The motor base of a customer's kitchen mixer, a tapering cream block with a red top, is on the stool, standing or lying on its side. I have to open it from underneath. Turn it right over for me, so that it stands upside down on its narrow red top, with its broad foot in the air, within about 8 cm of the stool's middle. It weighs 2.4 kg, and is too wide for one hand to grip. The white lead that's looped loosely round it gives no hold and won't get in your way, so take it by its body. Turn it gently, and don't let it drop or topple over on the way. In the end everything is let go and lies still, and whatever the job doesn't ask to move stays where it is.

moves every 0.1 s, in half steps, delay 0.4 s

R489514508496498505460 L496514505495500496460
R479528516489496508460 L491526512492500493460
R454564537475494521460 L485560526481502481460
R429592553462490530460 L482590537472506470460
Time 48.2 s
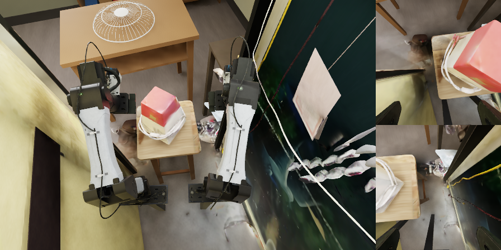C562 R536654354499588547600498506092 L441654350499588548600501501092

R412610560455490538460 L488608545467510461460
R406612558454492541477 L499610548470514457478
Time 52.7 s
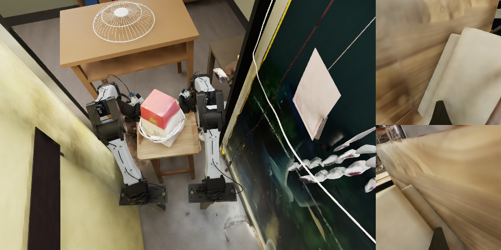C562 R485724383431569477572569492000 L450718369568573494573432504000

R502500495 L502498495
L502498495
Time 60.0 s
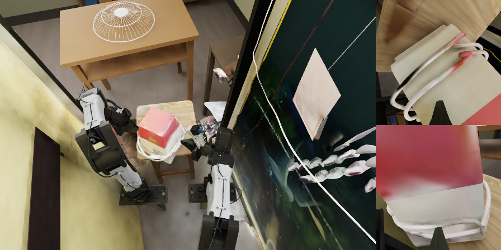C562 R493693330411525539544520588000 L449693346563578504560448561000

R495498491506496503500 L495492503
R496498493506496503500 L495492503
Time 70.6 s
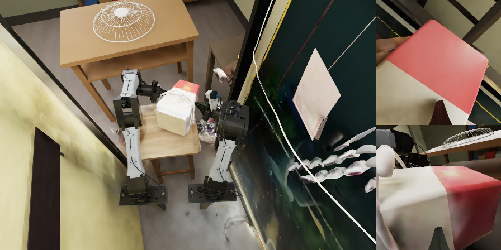C562 R510707388416506555554526580000 L479706404597525505516425564000

R535496472498500501500 L455490468534494504500
R531502460480494504500 L456500465532496505500
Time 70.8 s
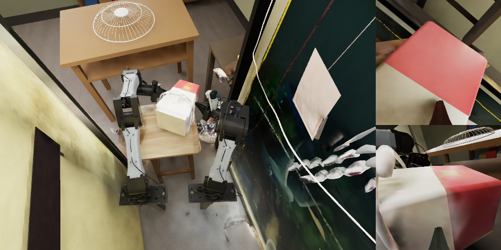C562 R510707389416506554554526580000 L480707404597525505516422561000

R516508450464488508500 L466504464525500504500
R503498448465484510500 L480512463522504506500
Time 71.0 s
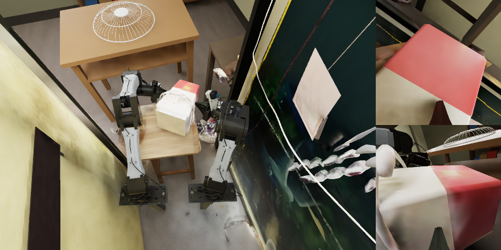C562 R510707388416506554553526581000 L479707404597525507517419556000

R501486456470484512500 L486520462522506506500
R505480463473490513500 L486520462522504506500
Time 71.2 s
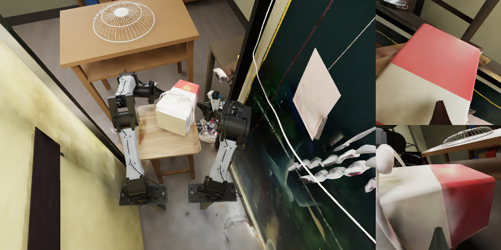C562 R513708387416508554553530579000 L475706402596525512516415549000

R508478468473494513500 L485516465523504508500
R509480470467498515500 L485514465523504508500
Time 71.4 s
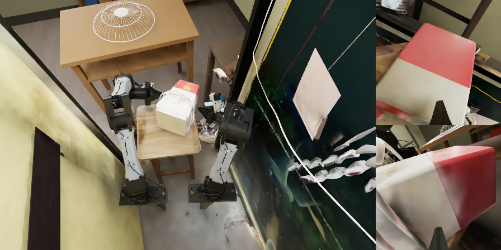C562 R513712383414514549549549572000 L472705400596525514517412545000

R511482474466500516500 L486514466523504508500
R510486476464500517500 L486516466522504506500
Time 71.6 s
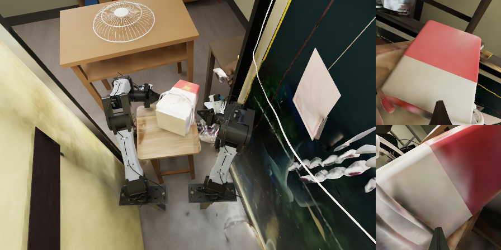C562 R512713379412518543544564564000 L470707397596526514518411541000

R509492479459502518500 L486516466520504507500
R508502482458502519500 L489516467520504507500
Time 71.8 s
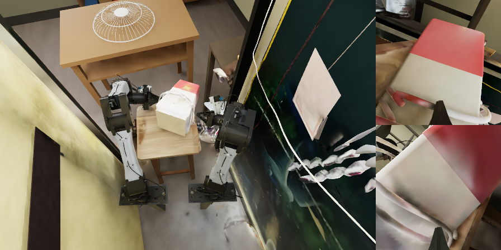C562 R512713376410520539540575553000 L469708395595527515519409537000

R508516477450502521500 L489516467520504507500
R507520476447500520500 L490514469520504507500
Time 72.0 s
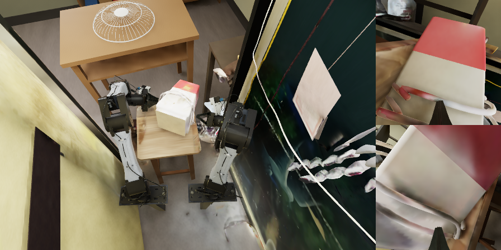C562 R512713373409521535536584541000 L468709393595527516521408533000

R506520478449500519500 L488516470518504508500
R507516483451498520500 L488514470518504508500
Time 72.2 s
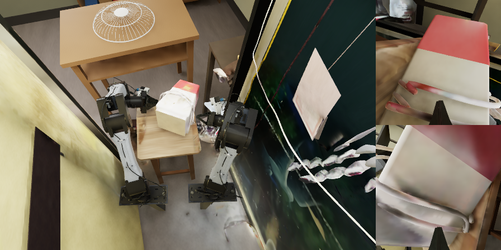C562 R511711372408522532532590530000 L466710391595528517522407529000

R507516483451498522500 L488514470517504507500
R508516489462498518500 L492512473516504505500
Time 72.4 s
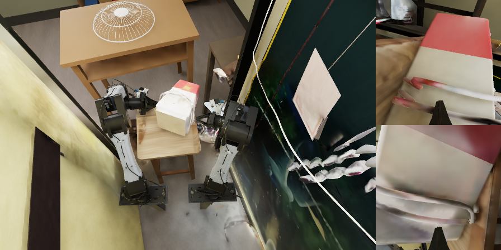C562 R511712369406521527526596513000 L465711389594528518523406525000

R510516492475500513500 L494512476515504506500
R511510496490502508500 L498510480511504503500
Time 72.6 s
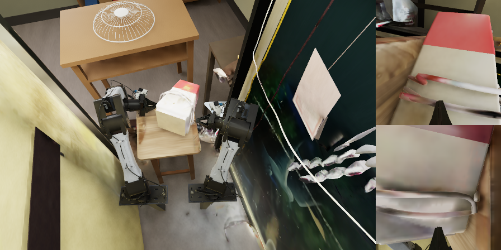C562 R510713367405520522520598496000 L464712388594529519525406521000

R510510497 L502506483506502503500
R510510497 L503506485505502502500
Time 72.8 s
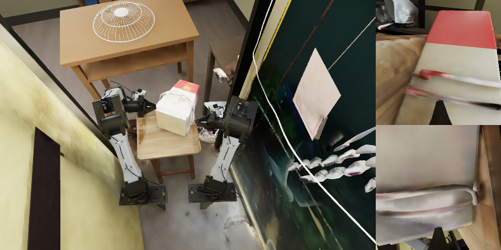C562 R510713366403517518513597479000 L463712386593530520526405518000

R510508497 L504504486
R510510497495504503500 L502504487
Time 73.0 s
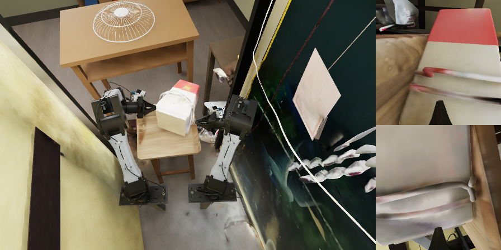C562 R510713365402515515510596472000 L462713385593530520527405516000

R510508497495504503500 L502504487
R508508498495504503500 L501504490
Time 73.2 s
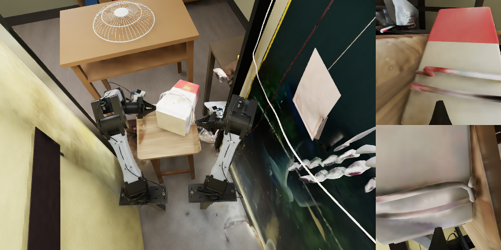C562 R510714365402514515510596473000 L462713385593530520528405514000

R504504498 L502502495
hold
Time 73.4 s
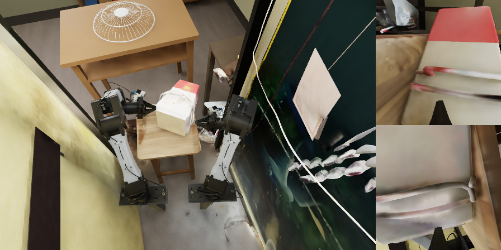C562 R510714365402514515510596474000 L462713385593530520528405513000

hold
hold
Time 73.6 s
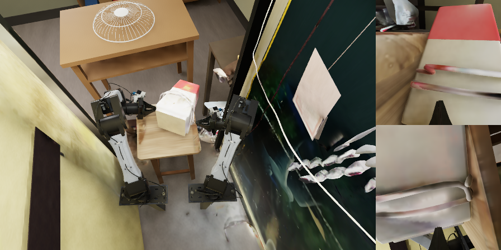C562 R511714365402514516509596472000 L462714384593530520528405513000

hold
hold
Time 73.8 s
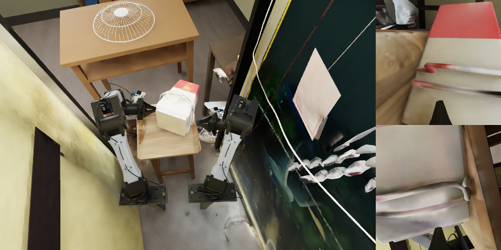C562 R511715365402514517509596472000 L462714384593530520528405513000

R482498501496492500500 L515500490498504501500
R462498502491484500500 L527500478497506499500
R452496508494480501500 L538500473496510497500
R442494511496478500500 L546500472496512497500
R453490514499486503500 L553500476496514497500
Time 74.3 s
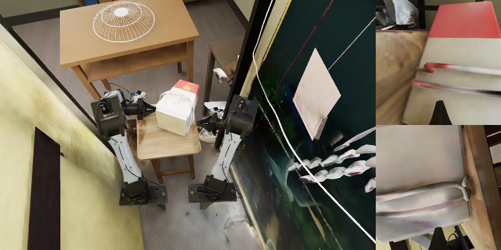C562 R511715365402514517508595471000 L462714383593530520528405513000

R466486516500494504500 L549496480494512497500
R474484519501500506500 L551496481492512493500
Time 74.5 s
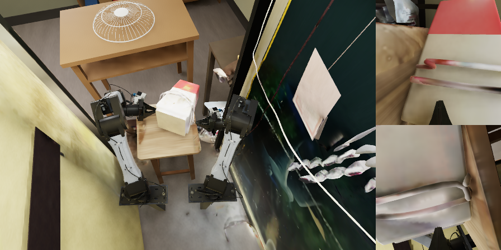C562 R509714365402513514508595469000 L463714382593530519528405513000

R470478521507502508500 L557492480491512491500
R468476524508504510500 L561490478491512491500
